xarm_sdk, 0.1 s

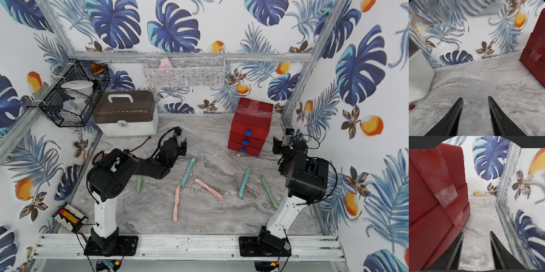R 477 -453 110, 97 1 -26, 1 -100 -1, 45. L 474 56 111, 94 -23 -26, -25 -96 -7, 45. Camera -120 -64 872, 63 0 -78, 0 -100 0
right.set_servo_cartesian([476.8, -453.4, 110.2, -178.1, -75.0, -1.5])
right.set_gripper_position(416)
left.set_servo_cartesian([474.0, 56.4, 111.2, -164.5, -74.7, -29.7])
left.set_gripper_position(414)

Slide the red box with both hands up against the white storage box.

right.set_servo_cartesian([513.0, -456.5, 123.2, -180.4, -77.5, 1.4])
right.set_gripper_position(411)
left.set_servo_cartesian([487.2, 11.5, 107.4, -169.6, -74.3, -29.8])
left.set_gripper_position(411)
